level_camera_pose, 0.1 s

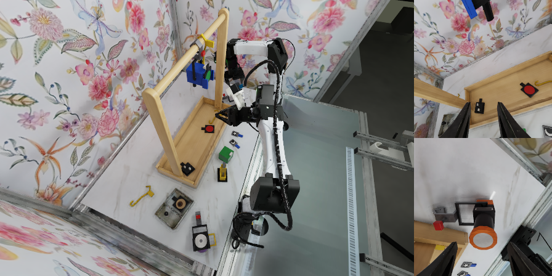R 173 732 905, 26 97 6, 96 -26 9, 69. L 52 539 484, -83 39 40, 54 40 74, 38. Camera 883, -1 83 56, 100 1 0
R543683476526597506596474509069 L513635371417539540554540574038

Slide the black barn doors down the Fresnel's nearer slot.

L511644366422552535559542568039
